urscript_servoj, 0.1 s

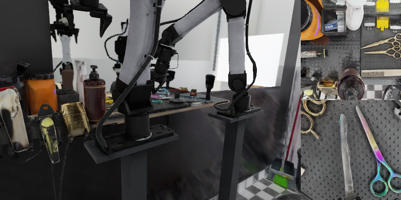R joints 33 97 63 -40 -1 -3, 293 -30 71, 22 18 -96, 60 -80 -1, 11. L joints 9 75 92 -79 5 9, 281 258 301, 48 -2 -88, -3 -100 0, 91. Camera -388 451 220, 81 -55 -22, -56 -83 1
servoj([0.5832, 1.6912, 1.0946, -0.6983, -0.0181, -0.0570]) # right
rq_move(224) # right
servoj([0.1493, 1.3111, 1.6095, -1.3838, 0.0956, 0.1615]) # left
rq_move(1) # left

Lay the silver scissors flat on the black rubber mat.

servoj([0.6043, 1.7220, 1.0858, -0.6323, -0.0094, -0.0389]) # right
rq_move(240) # right
rq_move(0) # left
